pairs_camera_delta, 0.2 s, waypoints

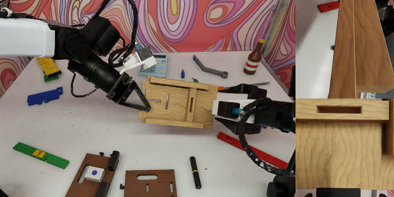R 191 18 498, -60 -12 79, 12 -99 -6, 65. L -8 18 465, 79 59 19, 18 7 -98, 8. Camera 495, -3 -74 -68

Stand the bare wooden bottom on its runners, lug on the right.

R: position x=+5 y=+4 z=-7 rotation rx=-0.5 ry=-0.3 rz=-0.3 grip=+1 | L: position x=+1 y=-1 z=-2 rotation rx=-0.1 ry=+0.9 rz=-0.3 grip=-8
